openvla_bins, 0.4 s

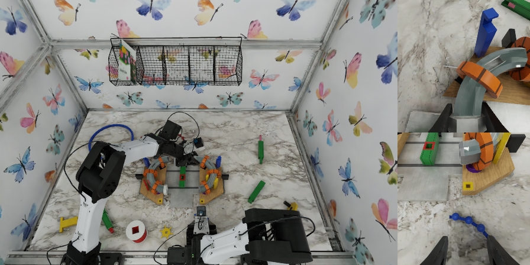R 11 338 816, 1 -21 98, 100 0 -1, 51. L -14 117 962, 72 38 58, 8 78 -62, 36. Camera 883, 0 -63 -78

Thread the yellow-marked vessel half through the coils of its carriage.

128 128 128 128 128 128 139 129 127 127 128 135 135 90
